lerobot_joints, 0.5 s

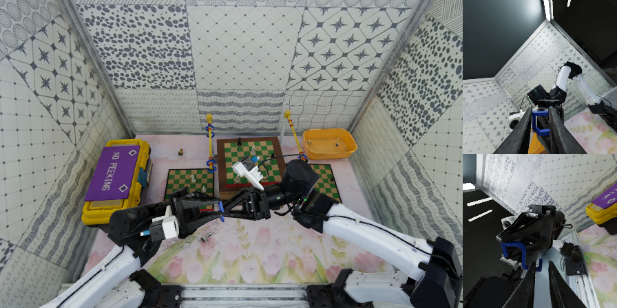R joints 47 74 57 20 -62 50, 135 57 377, -33 94 3, 61 24 -76, 17. L joints -33 46 30 57 55 12, 116 79 431, -8 -91 41, -72 -23 -66, 23. Camera -99 49 879, 63 -1 -78, 0 -100 1
{"right_j1.pos": 47.5, "right_j2.pos": 74.1, "right_j3.pos": 56.8, "right_j4.pos": 19.7, "right_j5.pos": -61.6, "right_j6.pos": 50.1, "right_grip.pos": 21, "left_j1.pos": -33.5, "left_j2.pos": 45.8, "left_j3.pos": 30.4, "left_j4.pos": 56.9, "left_j5.pos": 54.8, "left_j6.pos": 11.7, "left_grip.pos": 27}

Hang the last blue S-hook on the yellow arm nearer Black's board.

{"right_j1.pos": 49.5, "right_j2.pos": 75.2, "right_j3.pos": 57.2, "right_j4.pos": 21.1, "right_j5.pos": -59.6, "right_j6.pos": 50.6, "right_grip.pos": 20, "left_j1.pos": -33.5, "left_j2.pos": 45.7, "left_j3.pos": 30.4, "left_j4.pos": 56.9, "left_j5.pos": 54.9, "left_j6.pos": 11.7, "left_grip.pos": 0}
